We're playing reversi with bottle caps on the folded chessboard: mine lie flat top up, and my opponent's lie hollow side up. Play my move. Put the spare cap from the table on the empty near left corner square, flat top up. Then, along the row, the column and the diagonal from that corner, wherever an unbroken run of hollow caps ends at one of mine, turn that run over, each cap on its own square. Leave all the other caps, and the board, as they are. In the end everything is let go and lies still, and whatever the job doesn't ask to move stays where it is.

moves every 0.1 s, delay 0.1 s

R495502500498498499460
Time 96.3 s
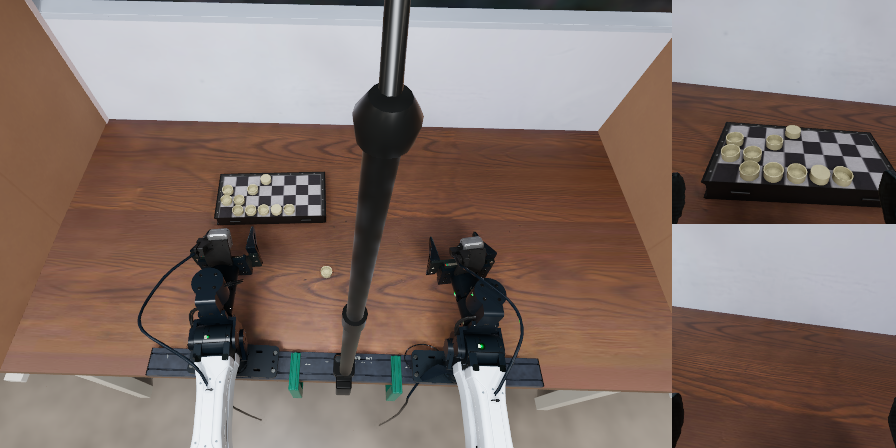C559 R567697360492506599600495508093 L442699364498508600600492503093

R491504500495496498460
R480510500491493496477
R470509500490490495495
R465505500492491494500
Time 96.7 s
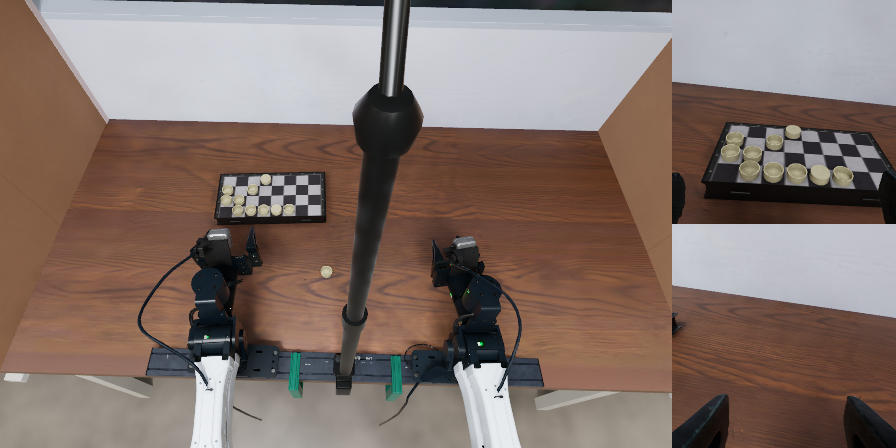C559 R562702360485516598599496516050 L442699364498508600600492503093

R466503501494494494500
R469501503496497495500
R472500505497499496500
R472500506496500497500
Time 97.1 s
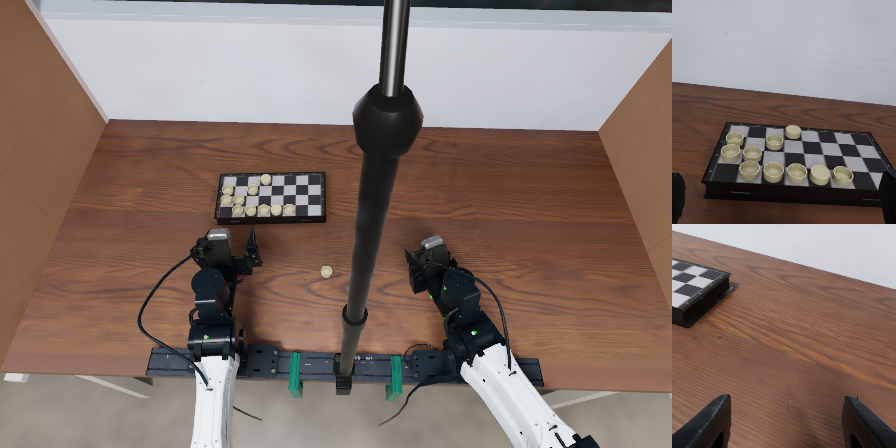C559 R547709360472529591594492532049 L442699364498508600600492503093

R470502505495499498500
R481496506
R479495506499501501500
R471495506498499501500
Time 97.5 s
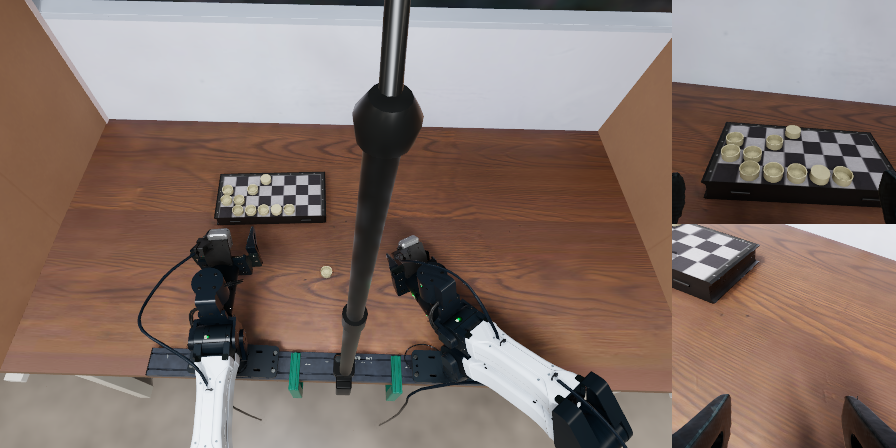C559 R537715360469539587592490537049 L442699364498508600600492503093

R462500506496496500500
R474496506
R472496506498498501500
R466497506497497502500
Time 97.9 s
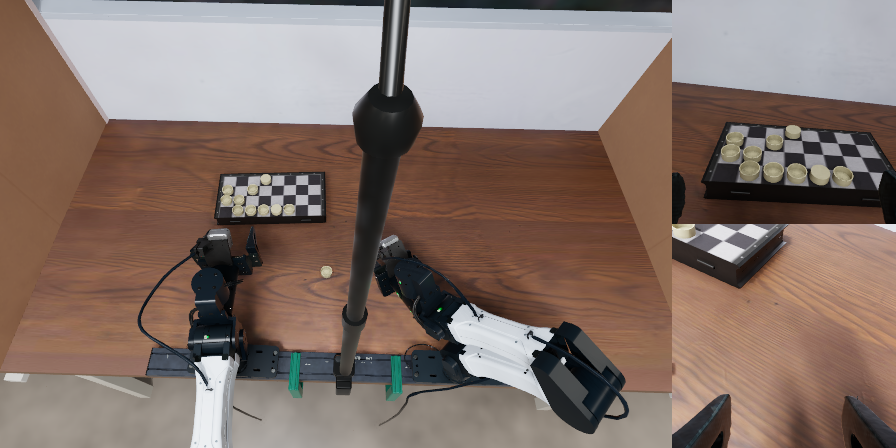C559 R528720361466547582590489543049 L442699364498508600600492503093

R457499506496495501500
R470499505497497501500
R468497505498497502500
R463499505497496502500
